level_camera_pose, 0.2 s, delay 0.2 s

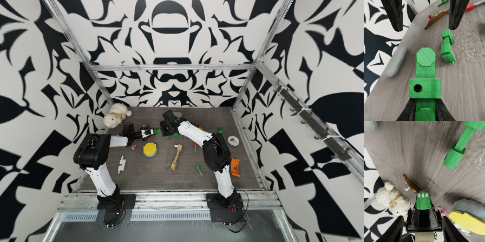R -133 672 460, -53 77 35, 21 52 -83, 51. L -209 733 481, 82 34 46, 22 54 -81, 22. Camera 801, 0 78 63, 100 -1 0
R467668365447577535521552417051 L448683370582534546522554419022

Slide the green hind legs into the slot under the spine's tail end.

R466670366448578535521552417052 L447684370582535546523553419000
